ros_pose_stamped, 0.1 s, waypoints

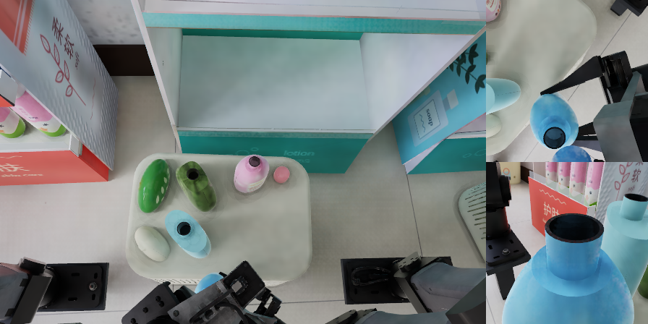R -17 20 117, 57 81 -16, 82 -57 7, 59. L -34 29 225, 24 -37 -90, -79 -61 4, 28. Camera 5 9 703, 31 -6 -95, -2 -100 5
right_pose: {position: {x: -0.0173, y: 0.0199, z: 0.1167}, orientation: {x: -0.664, y: -0.374, z: -0.584, w: 0.278}}
right_gripper: {position: 0.0594}
left_pose: {position: {x: -0.0339, y: 0.0293, z: 0.2248}, orientation: {x: 0.876, y: -0.427, z: 0.191, w: 0.116}}
left_gripper: {position: 0.0279}

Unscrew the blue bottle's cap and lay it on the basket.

right_pose: {position: {x: -0.0218, y: 0.0226, z: 0.1149}, orientation: {x: -0.663, y: -0.382, z: -0.578, w: 0.283}}
right_gripper: {position: 0.0188}
left_pose: {position: {x: -0.0200, y: 0.0305, z: 0.2276}, orientation: {x: 0.884, y: -0.399, z: 0.225, w: 0.089}}
left_gripper: {position: 0.0000}
